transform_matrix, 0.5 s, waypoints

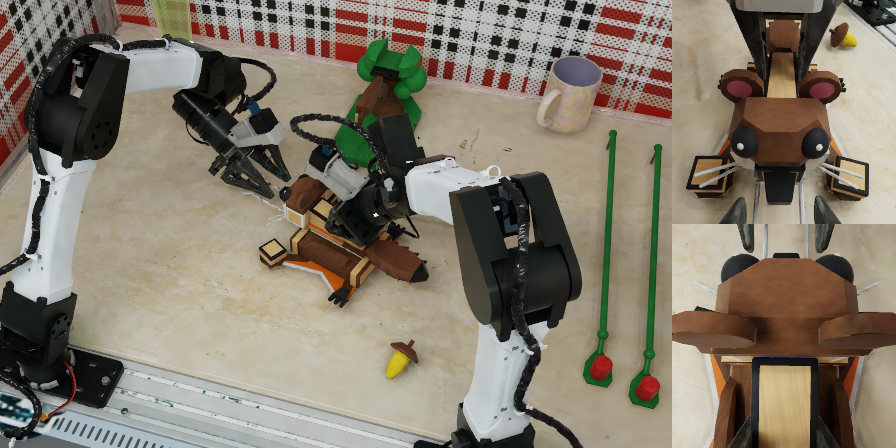R 308 -26 80, 20 60 -77, 95 -32 0, 31. L 345 85 92, -27 -82 -51, -95 30 3, 42. Camera -397 -216 952, 62 17 -77, 27 -96 0
right matrix: 0.251 0.947 0.202 0.308 0.728 -0.322 0.605 -0.026 0.638 -0.005 -0.770 0.080; gripper: 0.031
left matrix: -0.129 -0.954 -0.270 0.345 -0.491 0.298 -0.818 0.085 0.861 0.027 -0.507 0.092; gripper: 0.042

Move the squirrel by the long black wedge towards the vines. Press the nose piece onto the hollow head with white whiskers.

right matrix: 0.217 0.948 0.233 0.310 0.695 -0.318 0.645 -0.023 0.686 0.022 -0.728 0.136; gripper: 0.000
left matrix: 0.348 -0.937 0.041 0.319 -0.732 -0.299 -0.613 0.173 0.586 0.184 -0.789 0.142
